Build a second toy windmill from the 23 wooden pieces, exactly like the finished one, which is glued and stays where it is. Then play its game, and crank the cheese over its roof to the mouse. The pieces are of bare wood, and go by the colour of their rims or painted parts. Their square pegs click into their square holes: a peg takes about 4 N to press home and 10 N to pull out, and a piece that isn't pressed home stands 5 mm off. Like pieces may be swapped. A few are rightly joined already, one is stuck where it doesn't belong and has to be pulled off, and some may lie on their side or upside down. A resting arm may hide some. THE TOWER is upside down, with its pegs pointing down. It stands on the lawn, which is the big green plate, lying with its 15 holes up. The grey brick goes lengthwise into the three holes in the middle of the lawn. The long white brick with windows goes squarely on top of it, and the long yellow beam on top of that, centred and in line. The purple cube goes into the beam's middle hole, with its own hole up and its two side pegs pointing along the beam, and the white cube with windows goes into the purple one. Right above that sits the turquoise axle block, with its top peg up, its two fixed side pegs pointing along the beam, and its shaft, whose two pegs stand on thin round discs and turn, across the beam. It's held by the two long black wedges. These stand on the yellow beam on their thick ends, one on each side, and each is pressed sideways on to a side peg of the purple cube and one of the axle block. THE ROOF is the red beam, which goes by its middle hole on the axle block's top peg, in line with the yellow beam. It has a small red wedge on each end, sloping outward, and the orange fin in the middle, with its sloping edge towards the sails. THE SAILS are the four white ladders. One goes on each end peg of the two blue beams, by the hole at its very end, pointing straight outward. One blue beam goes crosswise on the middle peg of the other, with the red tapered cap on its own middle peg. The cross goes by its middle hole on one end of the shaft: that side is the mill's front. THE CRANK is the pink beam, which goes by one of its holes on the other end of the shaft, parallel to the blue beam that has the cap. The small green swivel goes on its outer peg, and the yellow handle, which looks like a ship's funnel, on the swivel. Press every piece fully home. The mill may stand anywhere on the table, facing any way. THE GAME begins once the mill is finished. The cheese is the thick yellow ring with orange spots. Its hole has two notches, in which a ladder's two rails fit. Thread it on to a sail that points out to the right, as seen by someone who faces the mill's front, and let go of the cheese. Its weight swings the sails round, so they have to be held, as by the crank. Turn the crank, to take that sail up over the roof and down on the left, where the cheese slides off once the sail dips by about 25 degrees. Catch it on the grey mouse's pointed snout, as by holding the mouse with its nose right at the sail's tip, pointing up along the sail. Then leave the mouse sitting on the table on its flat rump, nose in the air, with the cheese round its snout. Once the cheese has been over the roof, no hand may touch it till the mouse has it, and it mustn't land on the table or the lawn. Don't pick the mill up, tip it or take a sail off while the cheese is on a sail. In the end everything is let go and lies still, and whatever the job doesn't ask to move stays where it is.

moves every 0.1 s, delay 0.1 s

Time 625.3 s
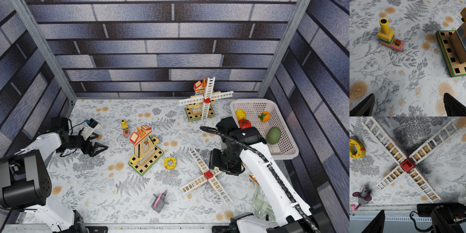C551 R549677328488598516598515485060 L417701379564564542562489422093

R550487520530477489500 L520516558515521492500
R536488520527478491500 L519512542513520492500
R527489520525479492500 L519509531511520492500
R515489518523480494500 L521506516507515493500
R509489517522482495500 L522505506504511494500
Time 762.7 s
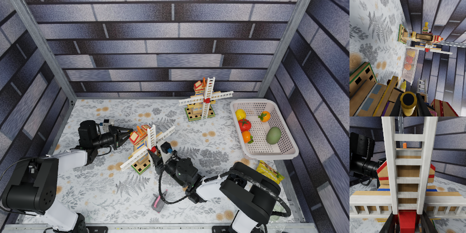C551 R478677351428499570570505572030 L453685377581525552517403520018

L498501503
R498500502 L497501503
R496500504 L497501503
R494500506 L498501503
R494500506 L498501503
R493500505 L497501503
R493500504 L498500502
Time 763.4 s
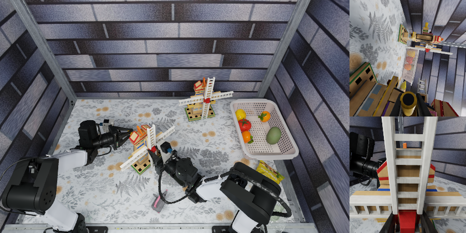C551 R478676351428499570570505572030 L453685377581525553517403520018

R494500504500499500528 L498500502
R494500504500499501528 L498500502
R494500504500499501525 L498500502
R492500501 L500498501
R491500501500496500500 L500498501
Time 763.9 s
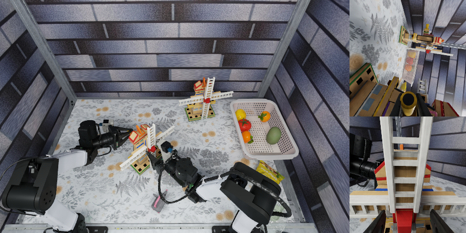C551 R478676352430499572572505570057 L452685378581526553517404521018

R490501500500496500500 L500498501
R490501500500496500500 L499498501
R490501500500496500500 L499498501
R490501500500496500500 L500498501
R489501499500495500500
R489501499500495500500 L500498501
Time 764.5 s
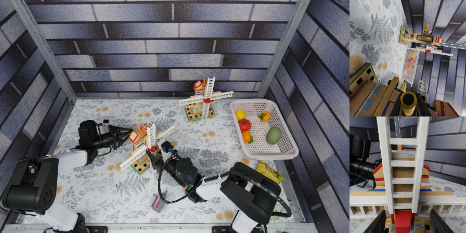C551 R479676353431499572572505569057 L452685378581526553517404521018

R489501499500495500500 L499498501
R489501499500495500500 L499498501
R489501499500495500500 L500498501
R491503499499496500500
R493504498499496499500
R494504498499496499500
R494504498499496499500
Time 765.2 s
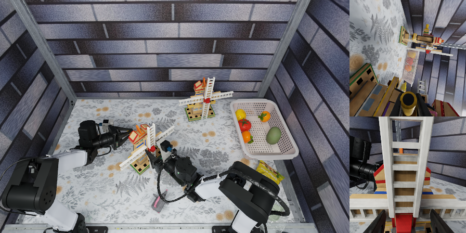C551 R478675353430498572572506570057 L452685378580526554517404521018

R494504498499497499500
R494504498499497499500
R494504498499497499500
R495504498499497499500
R495504498499497499500
R494504497499497499500
R494504497499497499500
R495504498499497499500
R495504499499497499500
R500504494499497499500
R504504488499497499500
R514505478499497499500
R525505469498497499500
R532515472494499494536
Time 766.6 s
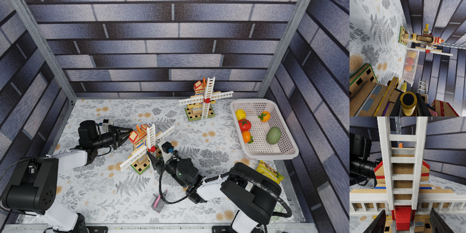C551 R482677350430500572571505570057 L452685378580526554517404520018

R533527478489501489536
R538555487483503482520
R545579493477505476500
R548591496473506472500
R545587493472506472500
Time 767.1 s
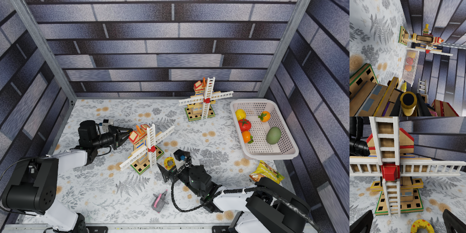C551 R497691346436522574576502565092 L452685378580526554517404520018

R530565492477503478500
R518549492481502483500
R507535496487500489500
R498525502491499494500
R496518504494499497500
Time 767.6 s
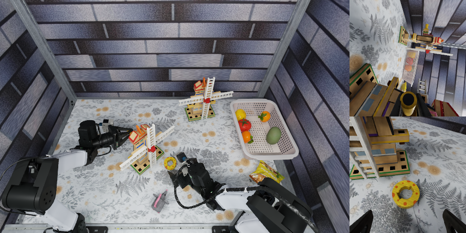C551 R504707346447548570579499561092 L452685378580525554517404520018

R496511503497499499500
R496503501
R496500501
R497499501
R497499500
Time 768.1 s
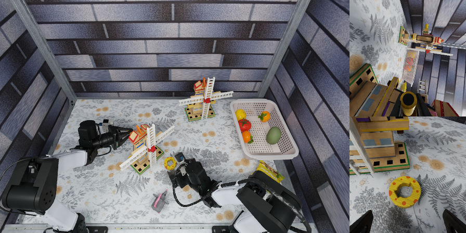C551 R504710347448551569579499561092 L452685378580525554517404520018

R498499500
R498500499
R498500499
hold
R498500499
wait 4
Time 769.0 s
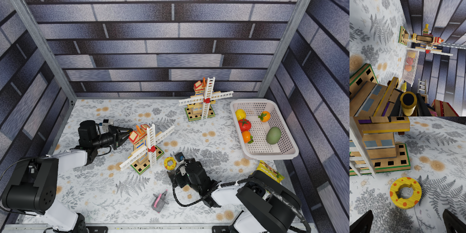C551 R503710347447550568579499562092 L452685378580525554517404520018

hold
hold
hold
R494506507
R490510513500502501500
R487512516
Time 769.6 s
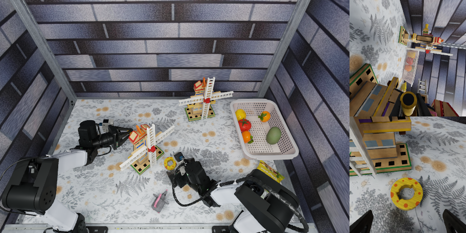C551 R501713348447552567578499562092 L452685378580525554517404520018

R491505512
R493500511503502502500
R494499510503502502500
R494503510502502501500
R495503508
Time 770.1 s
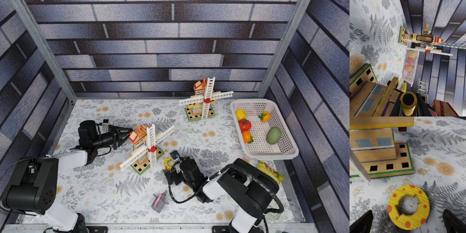C551 R497716352447551568579500562092 L452685378580525554517404520018

R496503508
R497503507
R497504507501502501500
R498504506
R500502504
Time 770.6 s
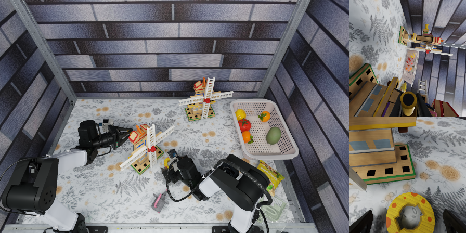C551 R495717354446550568579501562092 L452685378580525554517404520018

R501500503
R502499502
R503500502
R503501501
R503501501
R503501501
R503502501
R503501501
R503502501
R503502501
R503502501
R503502501
R503502501
R503502501
R503502501
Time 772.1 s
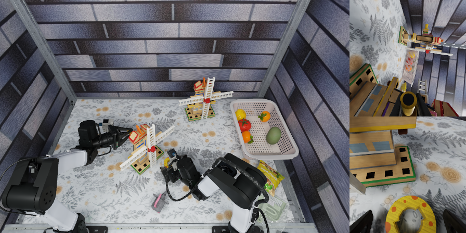C551 R495717355446549569579501561092 L452685378580525554517404520018

R503501501
R503501501
R502501500
R502501500
R502501500500501499460
R502501500500501499460
R502501500500501499460
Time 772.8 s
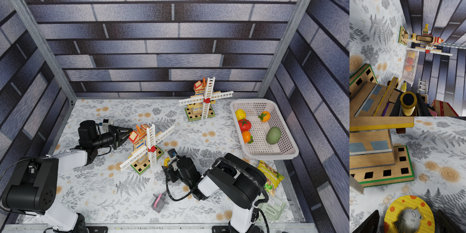C551 R495717355447549569579501561059 L452685378580525554517403520018

R501501499500501499460
R501501499500501499460
R501501499500501499460
R502497500
R501492499
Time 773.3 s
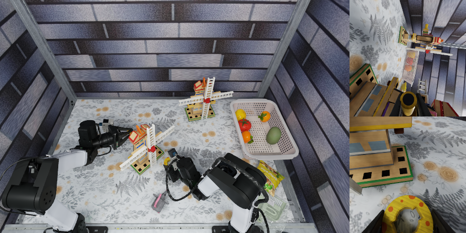C551 R495717356447549570580500560060 L452685378580525554517403520018

R501479499
R501466499
R501455502497501503490
R502454503492502504490
R505458503486502505490
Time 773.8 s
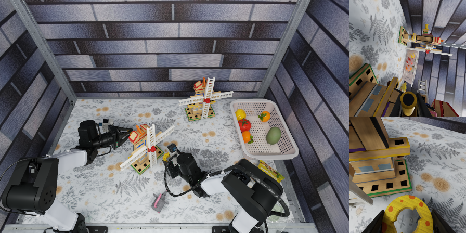C551 R495703358447545571581503559059 L452685378580525554517403520018

R507461500482501505490
R507461498479500505490
R506458496478499506490
R506454497476499507490
R507451497475499508490
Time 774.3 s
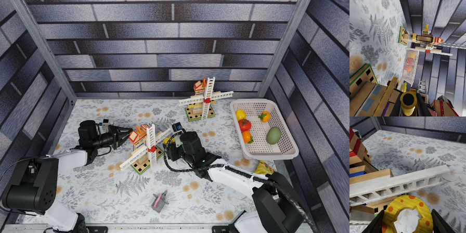C551 R496680364445550566582522553059 L452685378580525554517403520018

R508449500471500512490
R508447502469500515490
R508463509463500519490 L501501498
R508484511456500521490 L501501498
R509515512449500525490 L501501498
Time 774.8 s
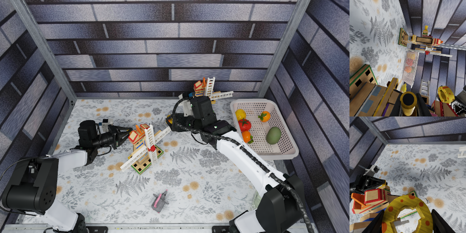C551 R501655376436554555577553537059 L452685378580525555517403520018

R507530512446500528490 L501501498
R504544509447500530490 L501501498
R500549508451501531490 L501501498
R497543503458501530490 L501501498
R495534502464501528490 L501501498
